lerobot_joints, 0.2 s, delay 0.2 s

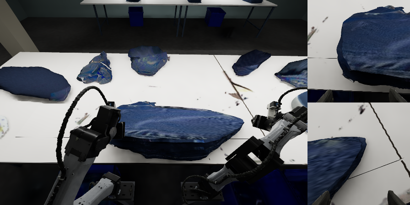R joints -58 94 90 -51 -25 -31, 280 -547 247, 63 -21 -75, -33 -94 -1, 74. L joints -21 52 79 -78 -19 -16, 201 210 320, 66 9 -74, 5 -100 -8, 70. Camera -118 34 850, 66 -1 -75, 1 -100 1
{"right_j1.pos": -58.2, "right_j2.pos": 94.4, "right_j3.pos": 89.7, "right_j4.pos": -51.1, "right_j5.pos": -24.7, "right_j6.pos": -31.0, "right_grip.pos": 79, "left_j1.pos": -21.3, "left_j2.pos": 52.2, "left_j3.pos": 78.9, "left_j4.pos": -78.3, "left_j5.pos": -18.6, "left_j6.pos": -15.5, "left_grip.pos": 75}

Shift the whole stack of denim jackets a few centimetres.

{"right_j1.pos": -58.2, "right_j2.pos": 94.4, "right_j3.pos": 89.7, "right_j4.pos": -51.1, "right_j5.pos": -24.7, "right_j6.pos": -31.0, "right_grip.pos": 80, "left_j1.pos": 9.8, "left_j2.pos": 56.5, "left_j3.pos": 83.5, "left_j4.pos": -78.5, "left_j5.pos": 5.6, "left_j6.pos": 10.5, "left_grip.pos": 90}
